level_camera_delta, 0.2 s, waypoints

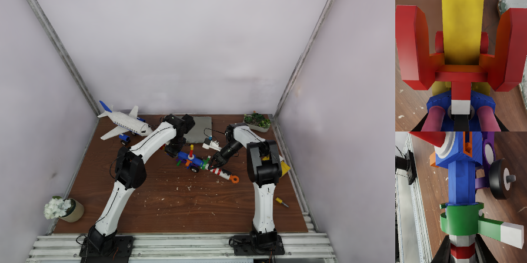R 69 810 441, -68 65 -34, 29 67 68, 28. L -113 810 525, -16 98 13, 44 -5 90, 52. Camera 896, 0 78 63, 100 -1 0

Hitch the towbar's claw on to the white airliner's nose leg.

R493507508500500501486 L494506507499500500490
